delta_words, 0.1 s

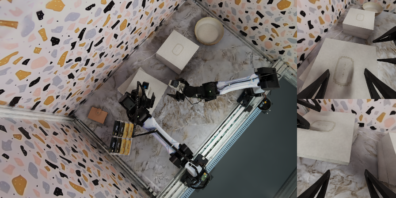R 135 1053 236, -76 59 29, 35 -1 94, 80. L -17 995 200, 24 67 70, 95 -2 -31, 81. Camera 1164, 0 99 16, 100 0 0

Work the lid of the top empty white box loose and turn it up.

R up 1 near 2 tipaway 0 close 1 L right 1 tipaway 0 close 1
